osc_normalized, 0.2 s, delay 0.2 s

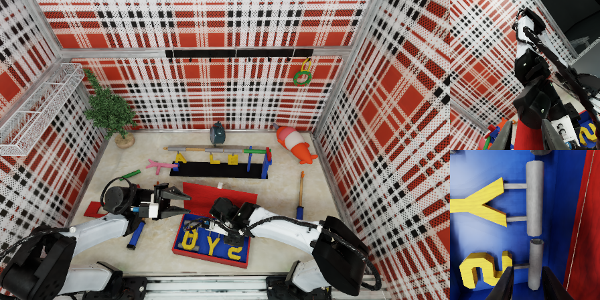R 172 -92 59, 20 11 -97, 97 -19 18, 29. L 173 50 284, -21 -97 11, -74 9 -67, 32. Camera -124 -61 882, 65 -1 -76, -1 -100 0

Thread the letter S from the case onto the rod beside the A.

[-0.004, -0.001, -0.001, -0.005, 0.000, 0.005, 0.31, 0.000, 0.000, 0.000, 0.000, 0.000, 0.000, 0.27]
